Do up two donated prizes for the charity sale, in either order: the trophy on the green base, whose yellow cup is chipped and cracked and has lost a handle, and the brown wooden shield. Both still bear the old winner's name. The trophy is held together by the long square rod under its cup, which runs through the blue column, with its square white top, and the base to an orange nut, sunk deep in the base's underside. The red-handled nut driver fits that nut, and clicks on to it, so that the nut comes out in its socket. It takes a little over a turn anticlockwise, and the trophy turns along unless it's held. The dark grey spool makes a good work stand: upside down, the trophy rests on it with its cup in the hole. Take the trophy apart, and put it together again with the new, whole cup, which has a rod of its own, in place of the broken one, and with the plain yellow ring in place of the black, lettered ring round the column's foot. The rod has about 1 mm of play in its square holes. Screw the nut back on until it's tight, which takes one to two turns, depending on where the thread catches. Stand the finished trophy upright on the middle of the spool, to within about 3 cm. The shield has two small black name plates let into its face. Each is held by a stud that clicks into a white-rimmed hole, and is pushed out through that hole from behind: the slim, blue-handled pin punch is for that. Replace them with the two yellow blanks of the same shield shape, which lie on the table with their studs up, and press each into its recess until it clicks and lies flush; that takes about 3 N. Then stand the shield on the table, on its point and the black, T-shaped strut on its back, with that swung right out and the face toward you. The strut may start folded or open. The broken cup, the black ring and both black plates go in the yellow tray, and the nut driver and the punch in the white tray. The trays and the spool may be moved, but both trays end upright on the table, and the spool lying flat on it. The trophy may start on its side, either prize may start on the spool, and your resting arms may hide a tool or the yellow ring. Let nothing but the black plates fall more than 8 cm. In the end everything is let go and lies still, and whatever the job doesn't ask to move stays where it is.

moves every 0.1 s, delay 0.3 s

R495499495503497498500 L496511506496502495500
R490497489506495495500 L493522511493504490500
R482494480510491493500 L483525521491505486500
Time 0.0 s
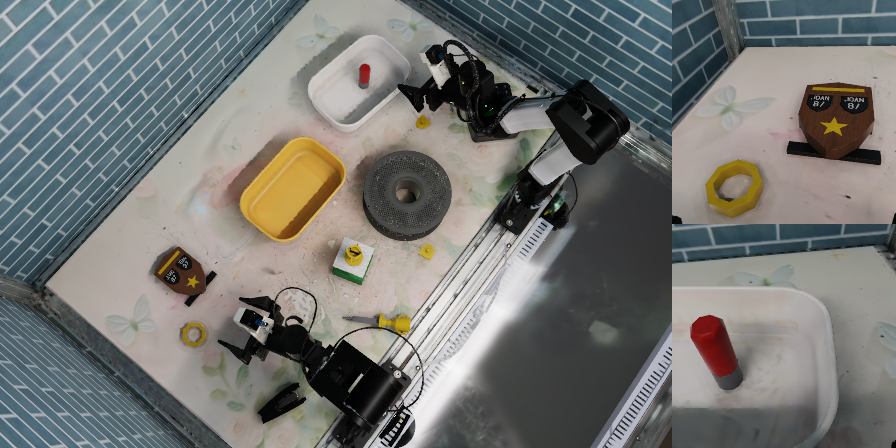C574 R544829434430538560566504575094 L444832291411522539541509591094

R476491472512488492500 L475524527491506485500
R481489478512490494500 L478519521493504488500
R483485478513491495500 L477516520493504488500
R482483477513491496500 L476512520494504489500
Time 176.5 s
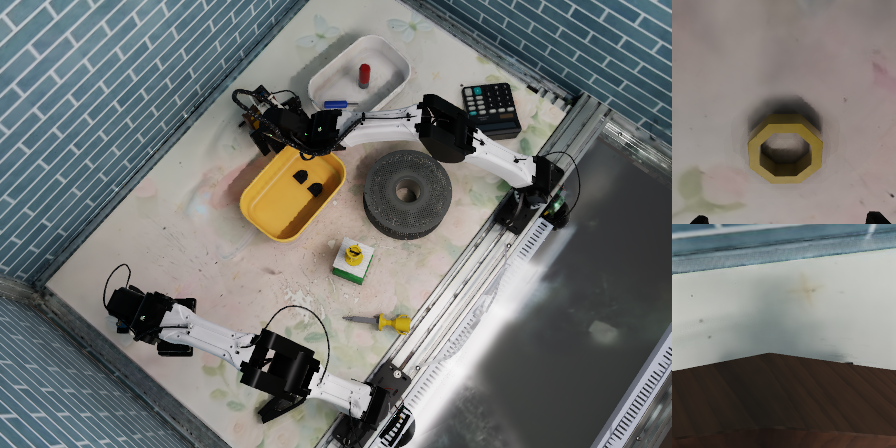C574 R458842409446565553571501571093 L422840285500600501500499600070

L500521499500501500500
L501520499
L500516499
L502515499
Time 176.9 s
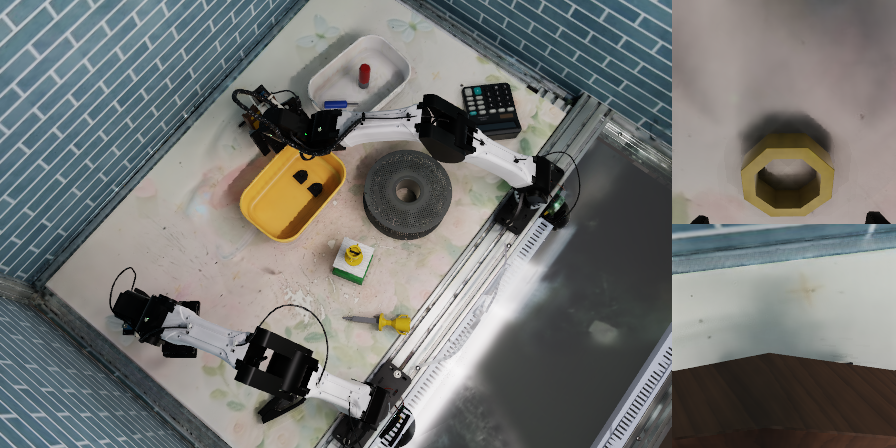C574 R458841409446565553571501571093 L422846285500600501500499600070

L503515499
L504516499
L504514499
L503514498
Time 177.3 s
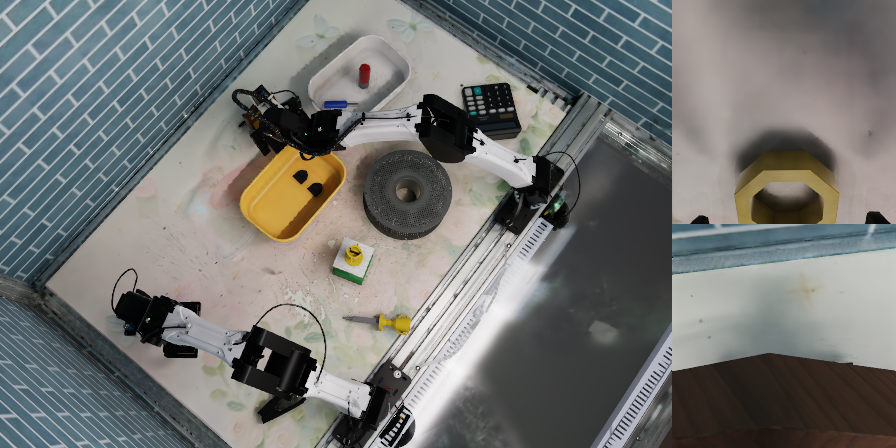C574 R458841409446565553571501571093 L421848285500600501500499600070

L502514499
L503513498
L504511498
L504509498
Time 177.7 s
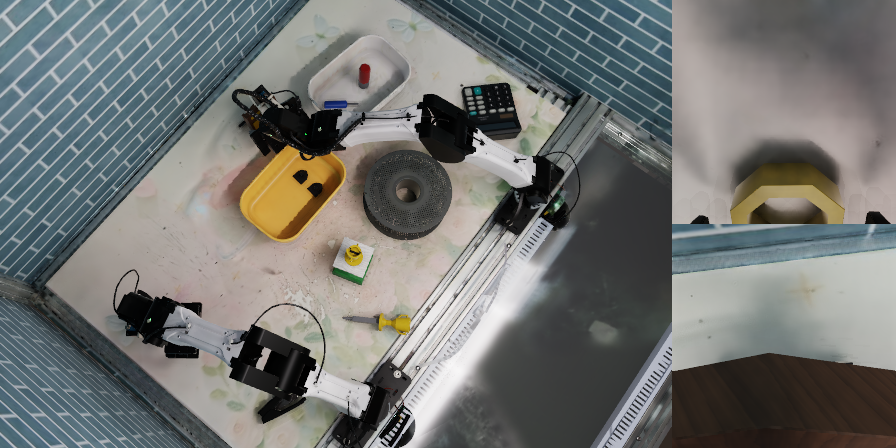C574 R458841409446565553571501571093 L421851285499600501500499600070

L504507499
L504507499
L504506499
L502504499
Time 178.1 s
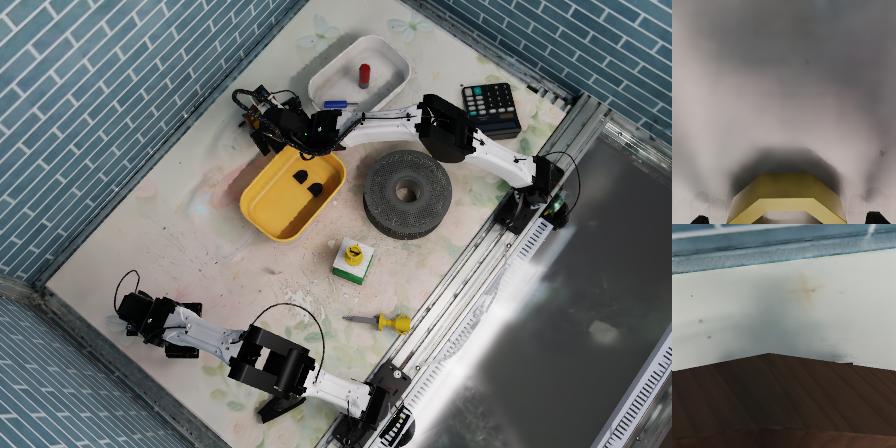C574 R458841409446565553571501571093 L421852285499600501500499600070

L501502499
hold
hold
L500499500500500500460
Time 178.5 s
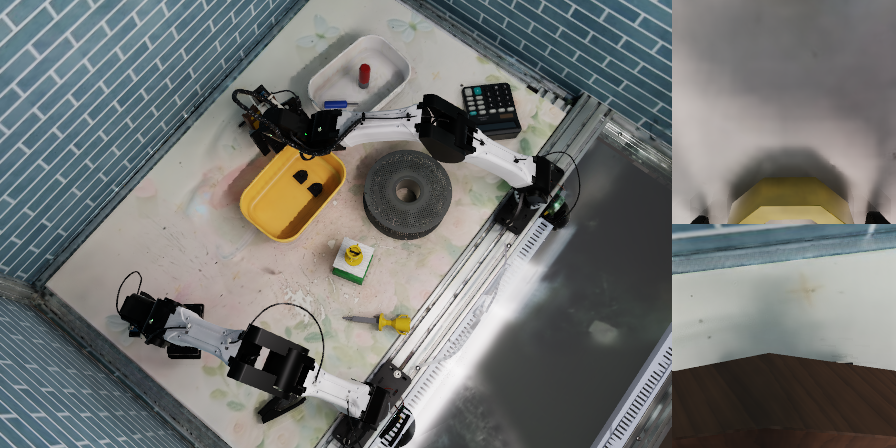C574 R458841409446565553571501571093 L422854285500600501501499600070

L500499500500500500460
L500499500500500500460
L500499500500500500460
L500499500500500500460
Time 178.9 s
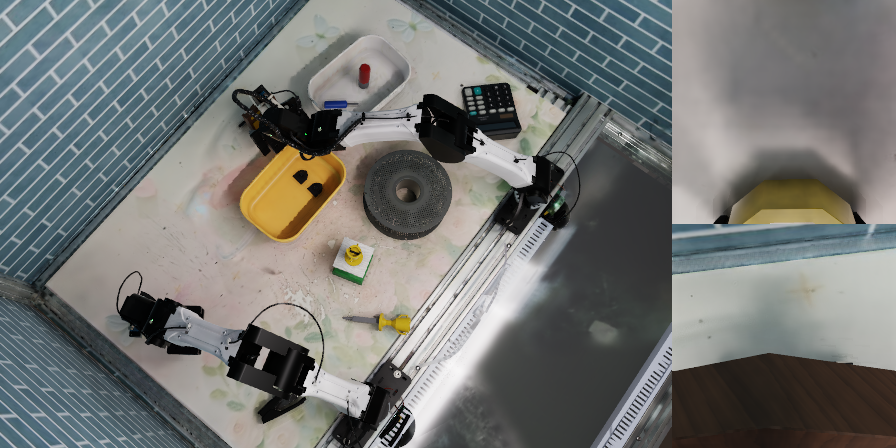C574 R458841409446565553571501571093 L422854285500600501501499600050

L500499500500500500460
hold
hold
hold
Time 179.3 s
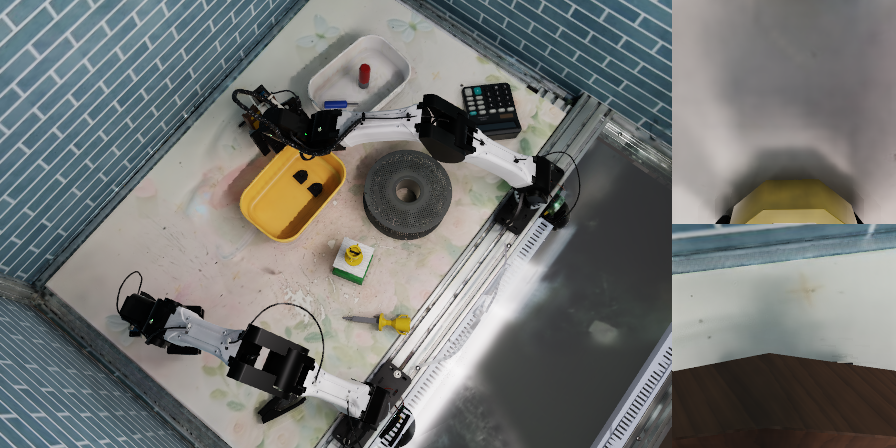C574 R458841409446565553571501571093 L422854285500600501501499600049

hold
R503492496 L505490498499499498490
R506485491 L509481496498499496490
R512474488 L512469505499499497490
R517463484 L512457515500498500490
R517461483 L517458527501498503490
R515465484 L522459535502498505490
R515477488 L525462536503498506490
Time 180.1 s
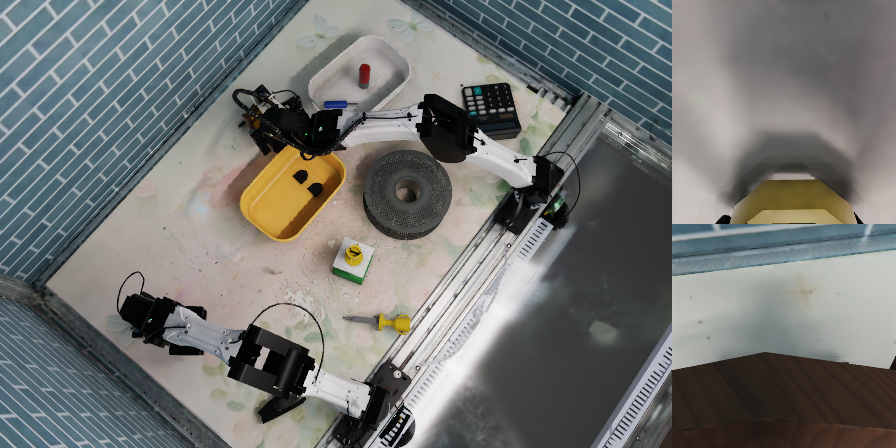C574 R460839408446565554571500570093 L425851285506600499501501600049

R516492491499500496500 L528470532503498505490
R516499493499500495500 L532477527502497504490
R514499492499500495500 L534482526502497503490
R516494490498501495500 L534484526503497504490
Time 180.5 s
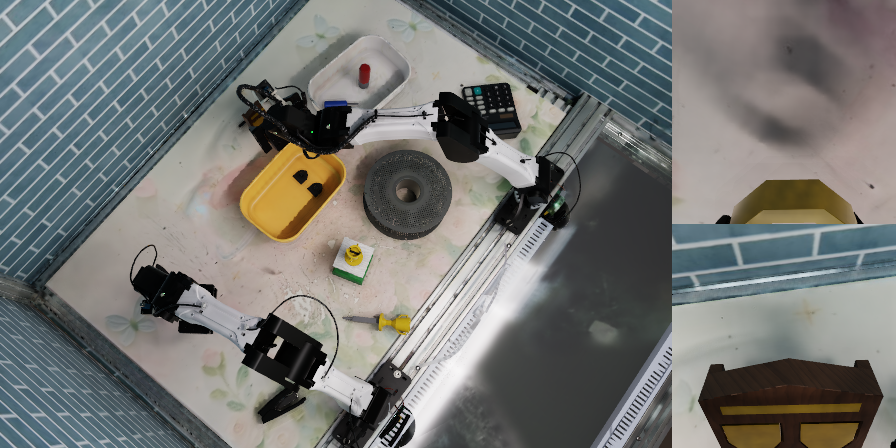C574 R461828405443562554571503571093 L432844296503600500504500600049

R519489488497502494500 L534485526503498504490
R522485486497502493500 L533485526504498505490
R518485489498502495500 L520486519504497505490
R518478484497502496500 L522489516504497504490
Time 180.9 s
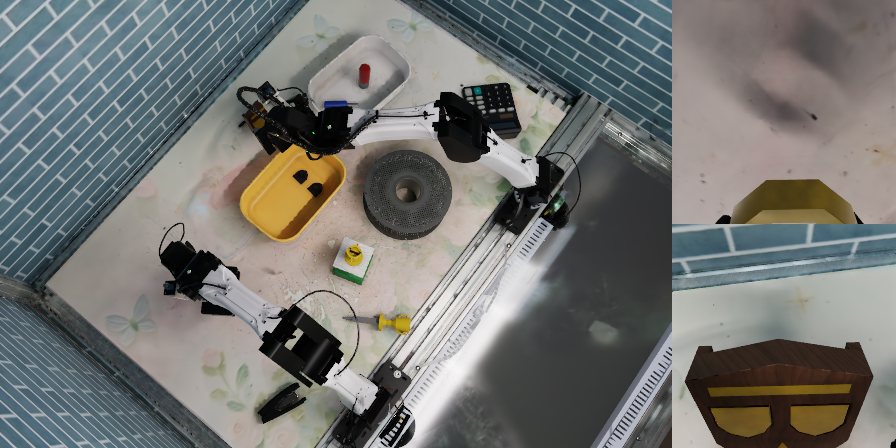C574 R464829404447565554571500570093 L446842305503600499507501600049

R520474478497503496500 L527491515504498504490
R524469473497503496500 L535492515503499503490
R521472477497503497500 L527490515504499503490
R524472476497503496500 L524491514504499504490
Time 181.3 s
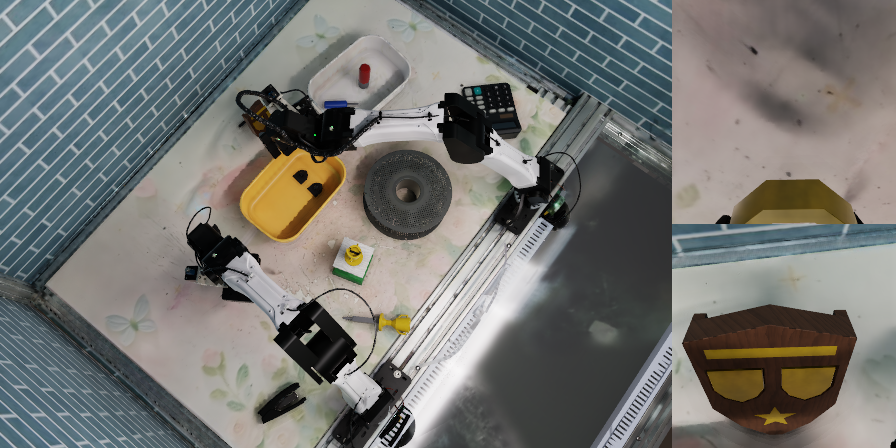C574 R467827401451569553573498569093 L455842310503600499508501600049

R527472474497503496500 L525495511504499503490
R532471470497503494500 L531498508503500503490
R534469465498502495500 L531499510503500503490
R535467464498502495500 L527500510504500503490
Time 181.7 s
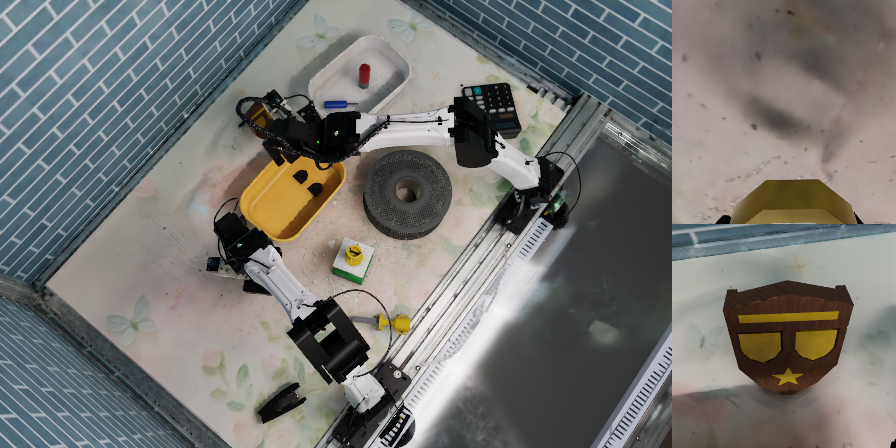C574 R470821394453571552573499568093 L464843314503600499511501599049

R537469467498502495500 L521501508505499503490
R538472469498502495500 L515502505505498503490
R539475469498501494500 L511503505504498503490
R540476469499501494500 L508503506504498503490
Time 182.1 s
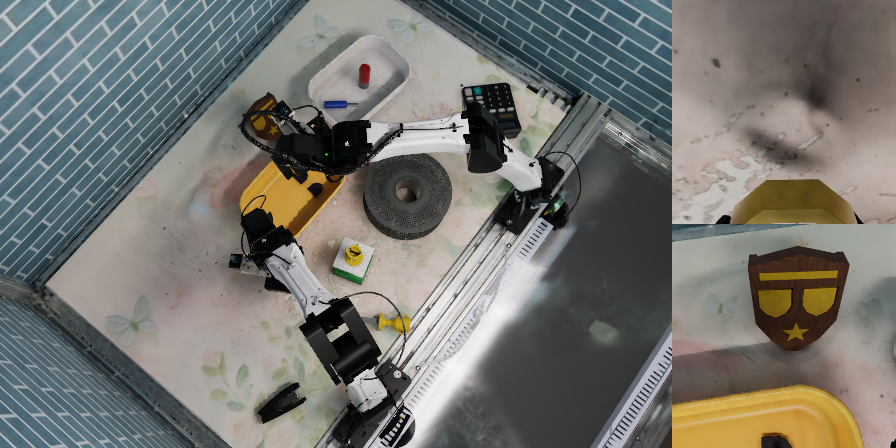C574 R477812381455574550573499568093 L476846315503600498515502599049

R539478468499500494500 L504502506504498503490
R540480468499499495500 L501501504504498503490
R540482469499499495500 L499501503504498503490
R540486468498498495500 L499501503503498502490
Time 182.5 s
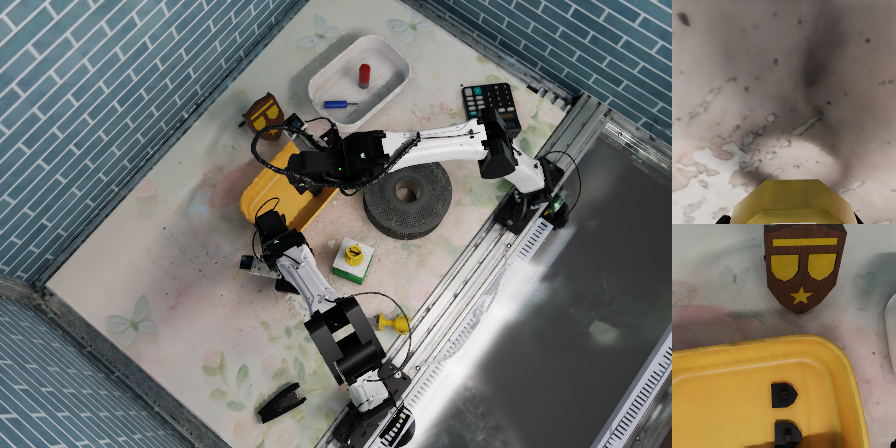C574 R484806371456576548572499569093 L480849315503600498516502599049

R540492467498496494500 L498501503503498502490
R539498467498496493500 L498501504503498502490
R538505466498494492500 L499503503502498502490
R537509464498493492500 L499503502
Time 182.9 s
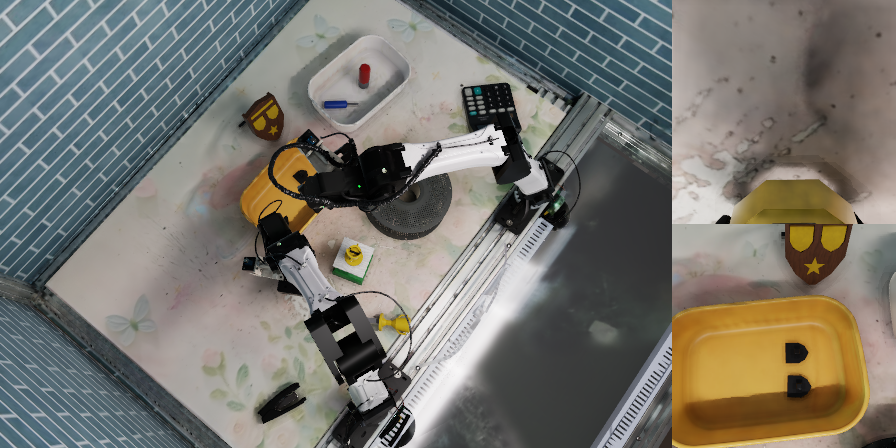C574 R492799358453577543569501573093 L480852316502600499516500599049

R537512463497492492500 L499504502
R536515463497491492500 L500503501
R536517464497490492500 L500503501
R534519466497490492500
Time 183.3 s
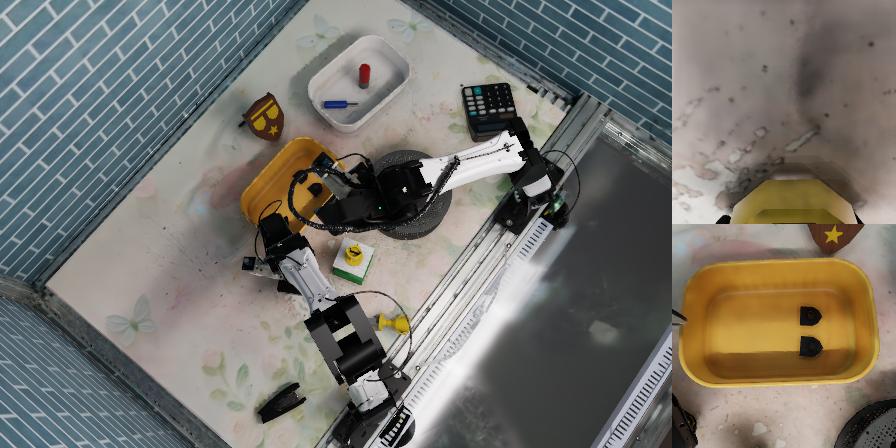C574 R500799345451578538563501578093 L480853316501600501515499599049

R532522467496490492500
R532525467496490493500
R529524472496491493500
R527523476496492494500
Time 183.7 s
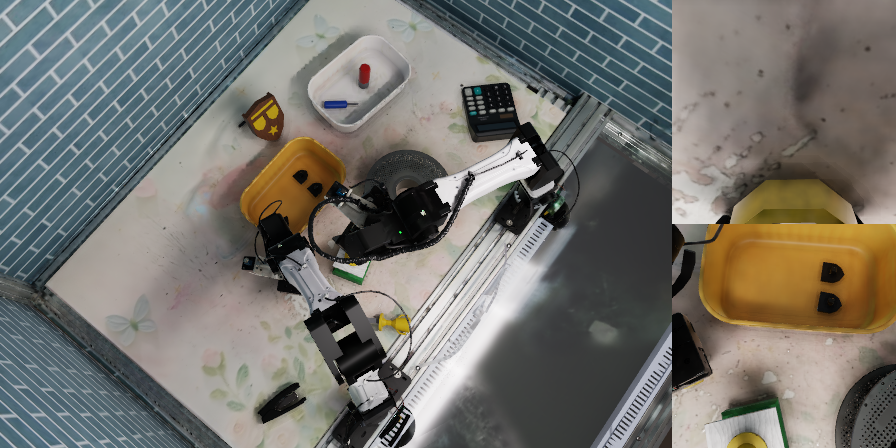C574 R508803333451581531553500585093 L480853316501600501515499599049

R522520480496493495500
R521519484497494495500
R518515488497495495500
R516514491498496495500
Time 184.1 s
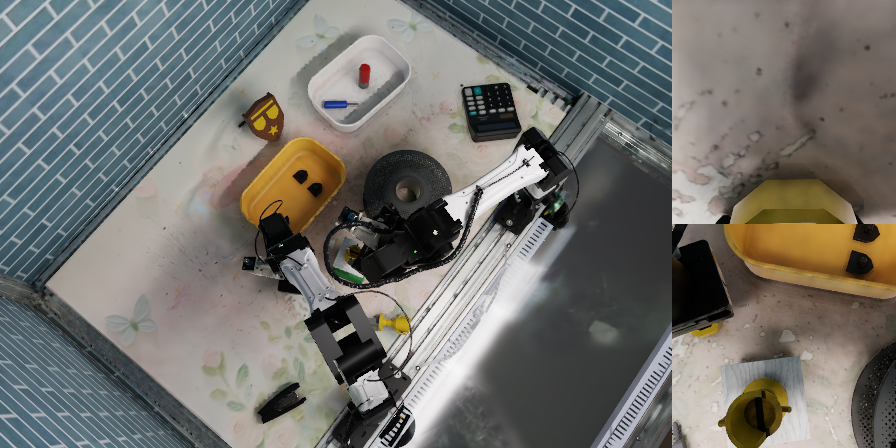C574 R514810325452584525545500589093 L480853317501600501514498599049

R516513495499497496500
R516513496499497496500
R516513496499497495500
R515512497499497495500
